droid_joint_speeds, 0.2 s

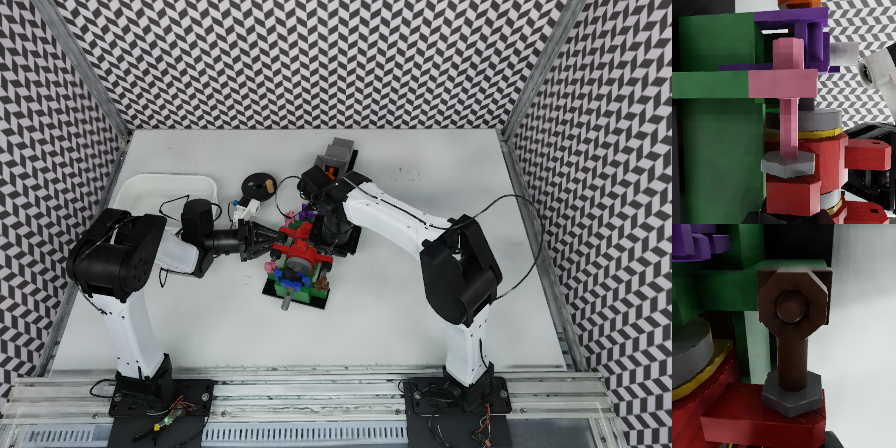R joints 41 112 90 -61 -2 56, 296 -40 82, 6 11 -99, -26 -96 -12, 22. L joints -10 115 39 51 71 -63, 332 84 73, 13 -98 -13, -3 -13 99, 23. Camera -119 -39 880, 52 -1 -85, -1 -100 1

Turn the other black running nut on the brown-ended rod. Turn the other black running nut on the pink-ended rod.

[-0.20, -0.43, -0.68, 0.78, -0.44, -0.14, 1.00, -0.06, -0.36, 0.25, -1.41, -0.36, 0.90, 1.00]
